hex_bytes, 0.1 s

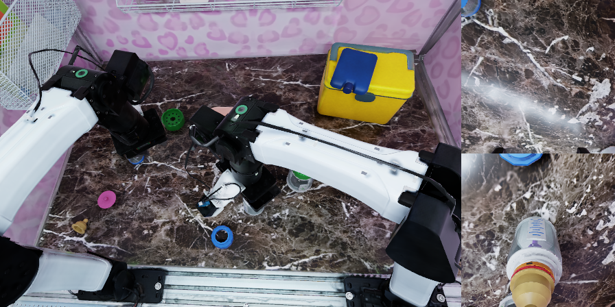R -8 560 204, 0 100 -1, -62 1 78, 82. L -221 525 300, 5 99 14, 90 -10 42, 44. Camera 699, -7 88 46, 100 8 0

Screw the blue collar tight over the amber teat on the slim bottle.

89B7FA85C8008008001DF800800800800800800824
